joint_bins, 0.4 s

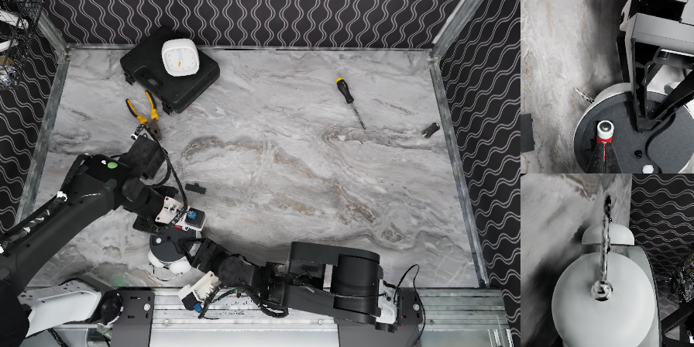R joints 79 119 33 66 16 -87, 131 127 48, 45 84 -31, 11 29 95, 53. L joints -25 80 51 -59 23 82, 177 150 96, -14 -36 -92, -96 30 3, 4. Camera 0 -28 852, 37 -1 -93, 0 -100 1

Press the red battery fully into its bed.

128 128 128 128 128 128 36 118 127 119 144 122 123 10
